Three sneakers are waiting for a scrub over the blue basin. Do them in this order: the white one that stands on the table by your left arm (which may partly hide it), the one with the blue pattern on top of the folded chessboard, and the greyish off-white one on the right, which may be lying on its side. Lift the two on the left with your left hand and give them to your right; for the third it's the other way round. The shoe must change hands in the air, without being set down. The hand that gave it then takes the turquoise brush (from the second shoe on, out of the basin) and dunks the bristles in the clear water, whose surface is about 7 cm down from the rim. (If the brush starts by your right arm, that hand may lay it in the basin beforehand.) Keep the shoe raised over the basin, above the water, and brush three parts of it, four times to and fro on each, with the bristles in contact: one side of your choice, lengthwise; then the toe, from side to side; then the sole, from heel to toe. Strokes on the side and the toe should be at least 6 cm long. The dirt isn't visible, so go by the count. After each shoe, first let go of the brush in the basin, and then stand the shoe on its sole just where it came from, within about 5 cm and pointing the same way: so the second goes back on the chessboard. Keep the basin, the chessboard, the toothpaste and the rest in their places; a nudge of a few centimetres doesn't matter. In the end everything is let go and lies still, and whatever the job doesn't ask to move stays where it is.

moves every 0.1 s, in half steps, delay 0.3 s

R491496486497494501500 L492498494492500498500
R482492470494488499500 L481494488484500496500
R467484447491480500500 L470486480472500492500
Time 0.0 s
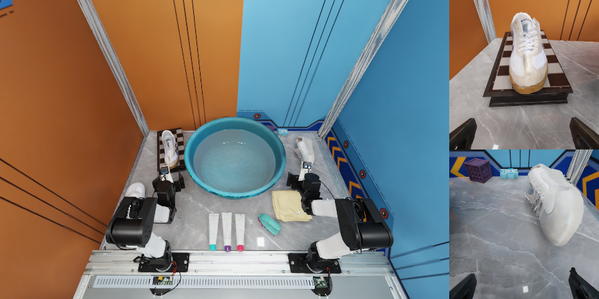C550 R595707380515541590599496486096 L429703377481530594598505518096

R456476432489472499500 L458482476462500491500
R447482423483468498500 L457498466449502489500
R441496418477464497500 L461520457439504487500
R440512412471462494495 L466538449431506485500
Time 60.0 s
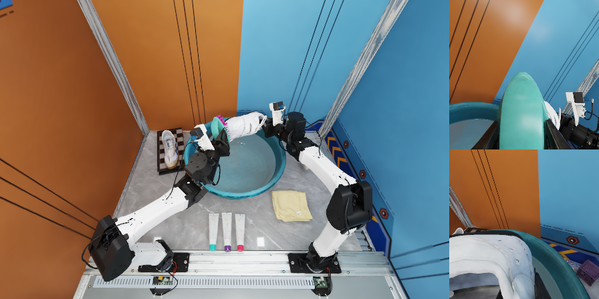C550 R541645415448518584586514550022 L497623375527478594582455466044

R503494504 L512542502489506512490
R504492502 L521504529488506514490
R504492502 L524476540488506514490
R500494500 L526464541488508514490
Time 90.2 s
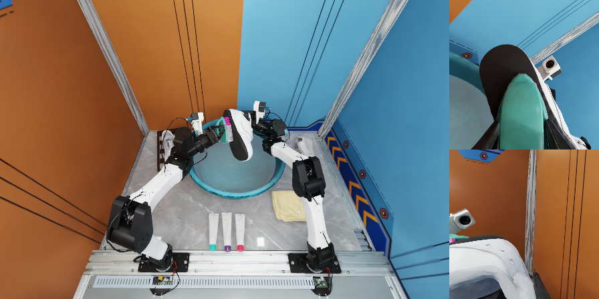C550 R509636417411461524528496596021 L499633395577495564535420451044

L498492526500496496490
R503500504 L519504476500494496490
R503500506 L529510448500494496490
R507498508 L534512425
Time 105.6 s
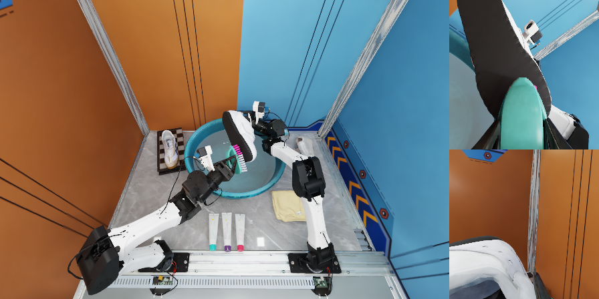C550 R508636416411461523527495596022 L510640357565490575541421455043

R564480495509524478490 L476546528485512551490
R561484495510526480490 L499550533483518554490
R554496496508526480490 L508558538482520556490
R547512500504528479490 L513568540481520558490
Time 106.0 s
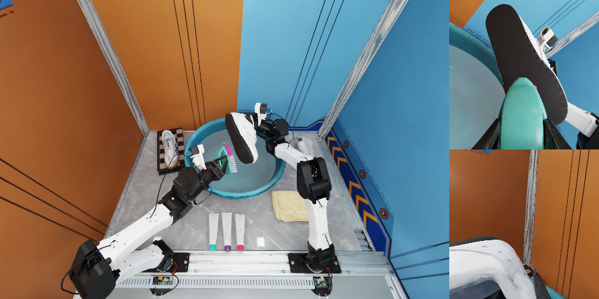C550 R514636415410468529533491594022 L501644361565504576554426458044

R545520505501532480490 L513572540483520559490
R548518507503536481490 L516570540484520557490
R551510506505538482490 L513568540487520556490
R552506504507538483490 L513570540488520554490
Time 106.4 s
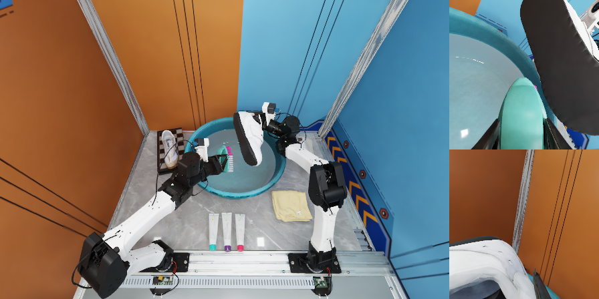C550 R522635412411475537542482589022 L502654368566529569569439460044

R553506503507538483490 L511572540488520554490
R553506503507538483490 L510574537486520553490
R554510501507536483490 L509576539485518555490
R554510501508536484490 L508580538485518555490
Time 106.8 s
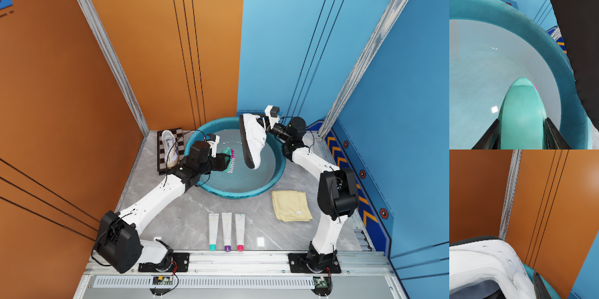C550 R529635410416481551554476580022 L504665374562552560579456457044

R555510499509536482490 L506584537486518558490
R554508496509536482490 L506590532485518555490
R555506495511534483490 L505592530485518555490
R551506493513530484490 L506596523485518551490
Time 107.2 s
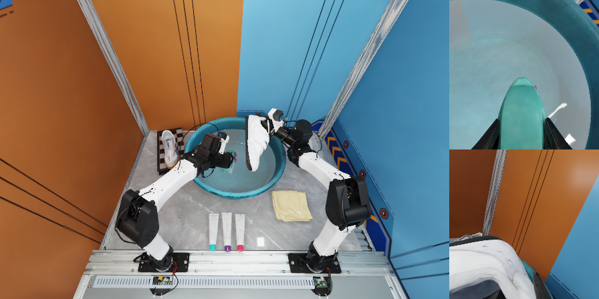C550 R537636408424485564564468570022 L506677381552570549583472452044

R547506493513526484490 L503598520487516547490
R539506495511520488490 L499588515488514541490
R528502499509514491490 L494580511492510529490
R520496501507510495490 L495566506496506521490
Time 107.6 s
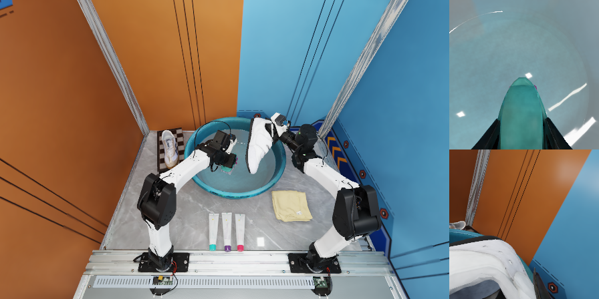C550 R544638406433489574571460558022 L508691386539583539583487446044

R513494500508506497490 L495554504497502514490
R509492500507504499490 L498552504499502511490
R507490499507502499490 L499554502500500509490
R506486501507500499490 L498554499498500508490
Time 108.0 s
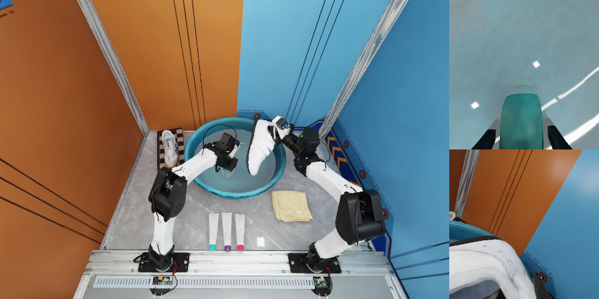C550 R547639405437490577572456553022 L508700387532588535582493442043

R504484500507500499490 L499548502498500508490
R504484500506500501490 L502540505499500506490
R503484499506500501490 L503540504499500506490
R501484498506498501490 L499540502499500506490
